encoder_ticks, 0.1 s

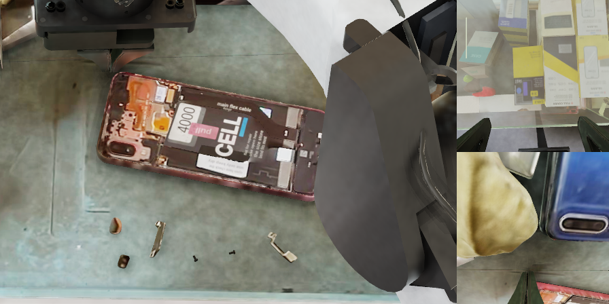R joints 33 151 140 -80 0 31, 416 -36 16, -2 -1 -100, 5 -100 0, 3. L joints 12 76 98 -84 7 11, 275 347 305, 47 -2 -88, -2 -100 1, 92. Camera 2 -4 700, 44 -15 -89, -7 -99 13
2426,3767,3646,1132,2045,2397,3,2181,2917,3161,1096,2123,2175,92

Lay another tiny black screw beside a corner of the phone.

2425,3769,3651,1131,2045,2396,15,2181,2917,3161,1096,2123,2175,92
